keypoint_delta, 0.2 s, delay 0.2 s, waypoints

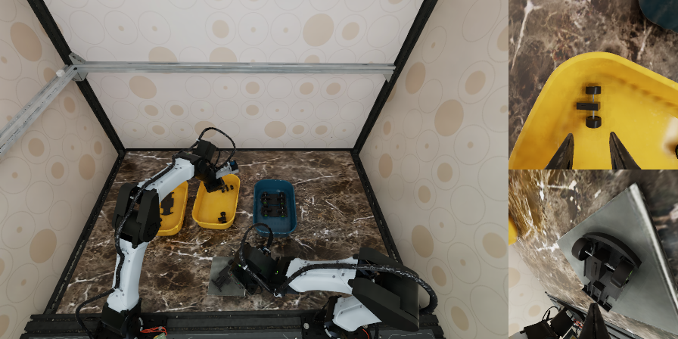R -61 821 254, -63 75 20, 60 64 -48, 0. L -123 802 604, 36 89 29, 40 14 -90, 34. Camera 866, 1 76 65, 100 -2 0

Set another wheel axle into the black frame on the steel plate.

R499498501498500499499500499 L501517501503500495499499504
